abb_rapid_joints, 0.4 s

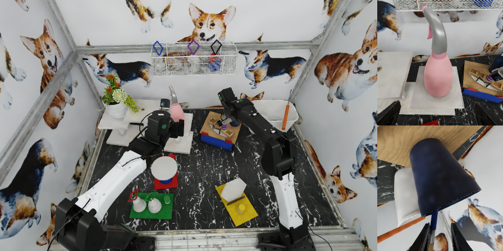R joints 21 132 126 -54 43 -99, 551 -214 176, 58 -50 -64, 81 44 39, 27. L joints -29 78 69 -15 -17 -8, 401 136 303, 91 -16 -39, -18 -98 0, 91. Camera -129 67 884, 65 -1 -76, -3 -100 -1
T_ROB_R: MoveAbsJ [20.7,132.4,126.2,-54.0,42.6,-99.0], vmax, fine, tool0;
T_ROB_R: g_MoveTo 27.5;
T_ROB_L: MoveAbsJ [-28.8,78.2,68.7,-14.5,-17.2,-7.9], vmax, fine, tool0;
T_ROB_L: g_MoveTo 90.6;

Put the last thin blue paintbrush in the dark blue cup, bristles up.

T_ROB_R: MoveAbsJ [20.6,131.9,126.1,-54.9,42.8,-98.4], vmax, fine, tool0;
T_ROB_R: g_MoveTo 27.6;
T_ROB_L: g_MoveTo 90.8;
